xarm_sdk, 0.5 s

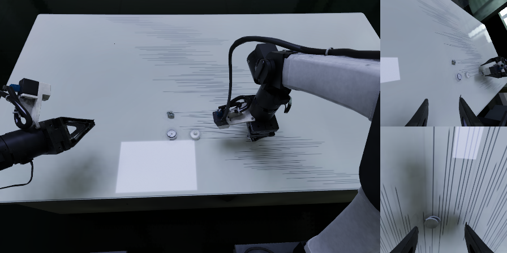R 335 -194 29, 2 0 -100, 100 7 2, 58. L 305 215 126, 61 -61 -51, -25 -75 61, 38. Camera 64 0 561, 47 -4 -88, -5 -100 3
right.set_servo_cartesian([334.6, -194.0, 28.8, 178.9, 0.0, 94.0])
right.set_gripper_position(534)
left.set_servo_cartesian([304.9, 214.9, 125.8, 129.4, -37.3, 18.1])
left.set_gripper_position(349)

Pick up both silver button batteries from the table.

right.set_servo_cartesian([322.8, -195.5, 13.2, 180.9, 0.1, 94.0])
right.set_gripper_position(487)
left.set_servo_cartesian([304.8, 214.8, 125.8, 129.4, -37.3, 18.1])
left.set_gripper_position(347)
